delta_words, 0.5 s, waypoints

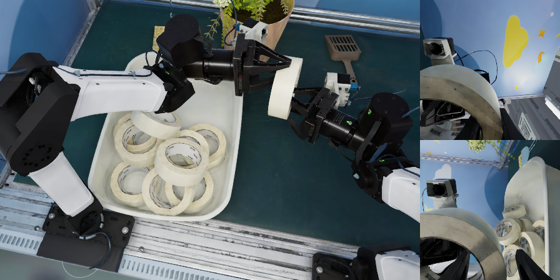R 154 522 372, -79 10 60, 12 99 0, 51. L 134 430 377, 98 -12 -18, -11 -99 5, 22. Camera 746, 0 88 47, 100 0 0

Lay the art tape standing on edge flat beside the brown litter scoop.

R right 1 away 3 cw 1 tipleft 1 close 1 L close 22
